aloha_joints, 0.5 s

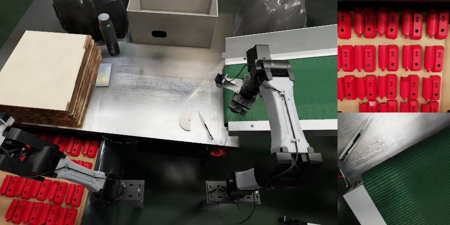R joints 0 85 90 -81 0 -60, 295 -231 244, 24 0 -97, 84 -50 21, 94. L joints 78 113 107 -83 16 84, 121 590 173, 26 -5 -96, -10 -99 2, 94. Camera -106 30 889, 47 0 -88, 1 -100 1
[1.369, 1.974, 1.866, -1.453, 0.275, 1.459, 0.99, 0.000, 1.480, 1.574, -1.419, 0.006, -1.054, 0.99]

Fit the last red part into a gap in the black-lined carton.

done
